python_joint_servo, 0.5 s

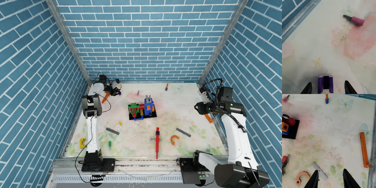R joints -14 62 69 -62 -17 -22, 275 -320 260, 59 14 -79, 24 -97 0, 37. L joints 5 148 128 -45 40 54, 586 247 55, 37 -61 -70, -85 -52 0, 49. Camera -123 35 861, 64 0 -77, 0 -100 -1
right.servo_j([-0.244, 1.089, 1.209, -1.081, -0.300, -0.390])
right.gripper.move(0.037)
left.servo_j([0.089, 2.582, 2.231, -0.787, 0.690, 0.949])
left.gripper.move(0.049)

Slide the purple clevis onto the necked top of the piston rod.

left.servo_j([0.086, 2.650, 2.283, -0.779, 0.679, 0.946])
left.gripper.move(0.048)
